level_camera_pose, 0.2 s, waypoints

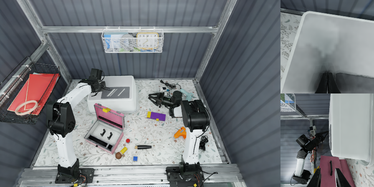R 65 724 573, -93 0 36, -1 100 -2, 23. L -298 722 661, -12 78 62, 98 0 19, 0. Camera 867, -1 77 64, 100 1 0
R516681393407500536499600498023 L425681415488578562598500519000

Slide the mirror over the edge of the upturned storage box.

R516681393407500536499600498022 L425684415488578561598500520000
